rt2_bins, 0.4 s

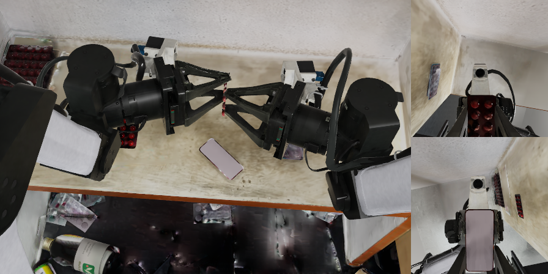R 327 -6 128, 32 94 -8, -21 -1 -98, 30. L 355 15 122, 34 -94 -8, 20 -1 98, 30. Camera 1 3 700, 43 4 -90, 8 -100 -1

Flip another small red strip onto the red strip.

0 128 121 129 128 128 129 117 128 132 128 128 127 128 255
